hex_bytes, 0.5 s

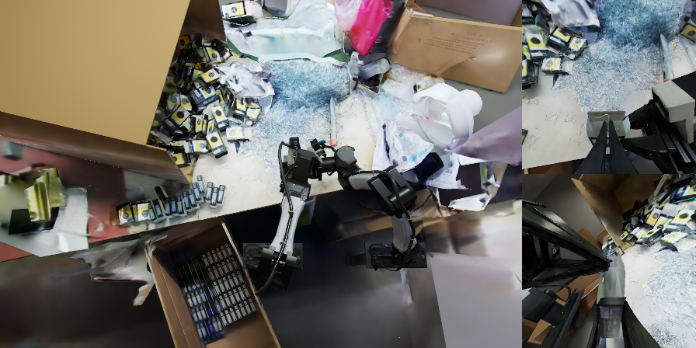R 127 1322 370, -99 3 -12, -8 58 81, 22. L 112 1270 387, -3 77 64, 100 -2 7, 2. Camera 1437, 0 97 26, 100 0 0

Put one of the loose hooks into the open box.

800800800800800800C7B80480B7FC8028137FDFFF
